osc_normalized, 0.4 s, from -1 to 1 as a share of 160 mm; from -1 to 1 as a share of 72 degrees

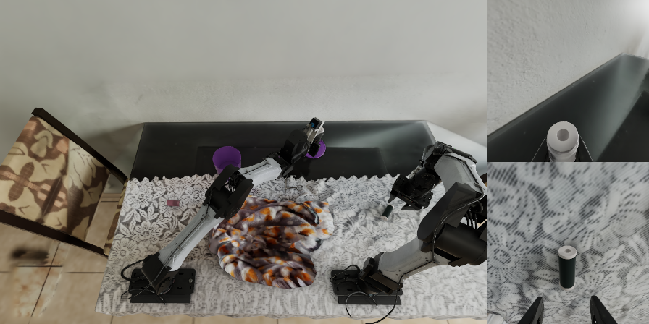R 231 -442 72, -9 8 -99, -63 -77 0, 43. L 519 -228 73, 69 -71 -16, -72 -70 0, 20. Camera -81 42 869, 51 2 -86, 1 -100 -2

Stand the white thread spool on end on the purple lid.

[0.004, 0.003, -0.105, 0.030, 0.031, 0.002, 0.07, -0.001, 0.002, -0.061, -0.004, -0.001, 0.001, 1.00]
